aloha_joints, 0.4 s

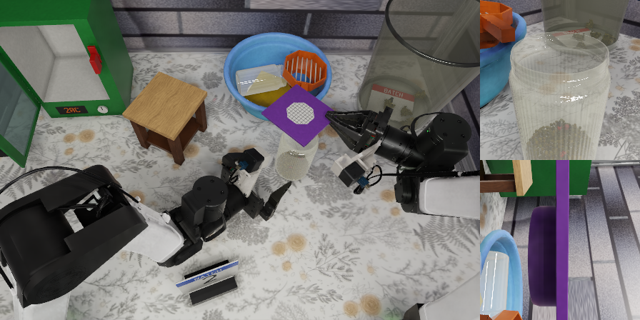R joints -6 100 35 69 -66 -85, 379 -185 195, 49 87 1, 2 -2 100, 5. L joints -51 117 40 67 -3 -1, 320 -73 92, 66 -73 -17, -74 -68 1, 93. Camera -3 -2 709, 49 -2 -87, 0 -100 2
[-0.897, 2.046, 0.705, 1.174, -0.058, -0.025, 0.99, -0.101, 1.753, 0.605, 1.205, -1.151, -1.489, 0.05]

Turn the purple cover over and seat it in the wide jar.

[-0.902, 2.065, 0.714, 1.199, -0.064, -0.008, 1.00, -0.133, 1.795, 0.554, 1.285, -1.207, -1.567, 0.00]
